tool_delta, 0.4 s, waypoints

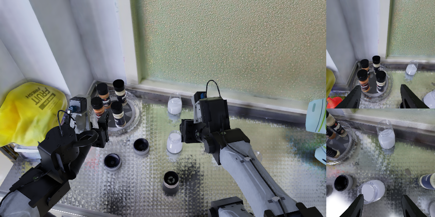R 86 678 432, -28 73 63, 96 21 18, 57. L -183 560 401, 18 19 97, 98 -2 -18, 59. Camera 805, 0 80 60, 100 0 0

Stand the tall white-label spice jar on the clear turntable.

R523505488466518525501 L510502496499503503501
